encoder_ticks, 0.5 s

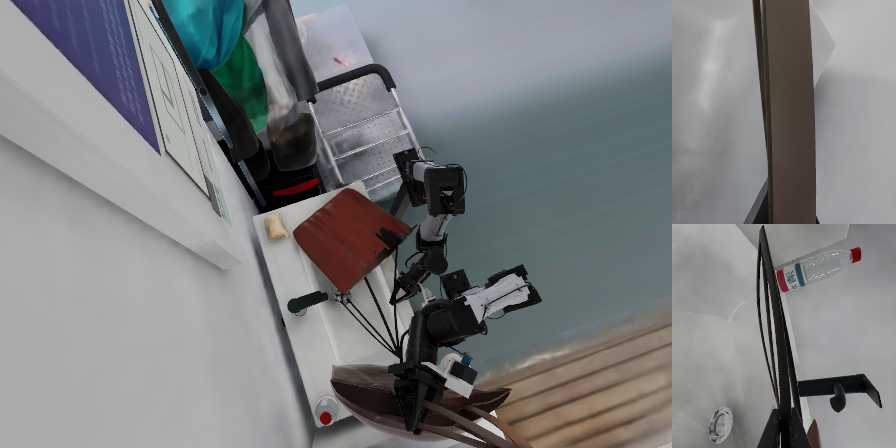R joints 75 118 39 62 45 -61, 227 158 80, 86 47 -20, 31 -17 93, 8. L joints 5 86 109 11 -49 -5, 349 384 649, 48 79 37, 62 -61 49, 15. Camera 431 208 1438, -8 -24 -97, -95 31 0
2899,3386,2488,2756,2563,1359,8,2100,3030,3290,2175,1494,1986,15

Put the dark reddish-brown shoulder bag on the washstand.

2908,3473,2499,2780,2601,1323,0,2100,3030,3290,2175,1494,1986,0
